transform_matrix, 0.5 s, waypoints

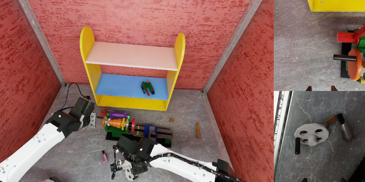R 129 -38 140, 7 12 -99, 94 33 11, 39. L 312 209 222, 58 5 -81, 3 -100 -4, 22. Camera -60 -33 882, 66 0 -75, 4 -100 3
right matrix: -0.337 0.938 0.075 0.129 0.938 0.328 0.117 -0.038 0.086 0.110 -0.990 0.140; gripper: 0.039
left matrix: 0.815 0.033 0.579 0.312 0.002 -0.999 0.054 0.209 0.579 -0.043 -0.814 0.222; gripper: 0.022

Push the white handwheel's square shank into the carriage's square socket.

right matrix: -0.387 0.922 -0.024 0.119 0.918 0.387 0.088 -0.038 0.091 0.012 -0.996 0.135
